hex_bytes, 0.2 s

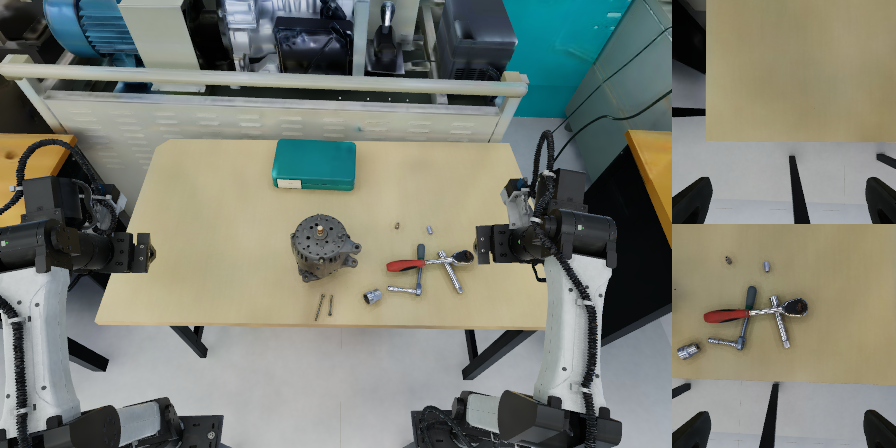R 327 649 385, -1 89 45, 100 -1 2, 94. L -380 645 362, 1 89 46, 100 -1 -1, 94. Camera 948, 1 83 56, 100 -1 0

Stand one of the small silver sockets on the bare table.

83B7F18818088047EE6C7800800800800800800000
